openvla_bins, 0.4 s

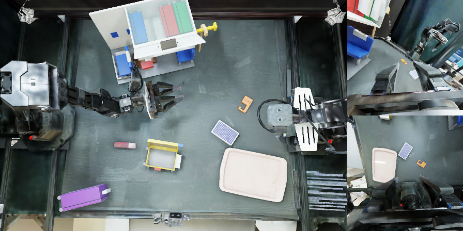R 289 24 664, -28 15 95, 1 -99 16, 63. L 18 -74 782, 97 -25 -5, 14 69 -71, 41. Camera 867, -1 -17 -99

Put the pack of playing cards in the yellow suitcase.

128 128 128 128 128 128 255 152 148 146 180 96 199 209
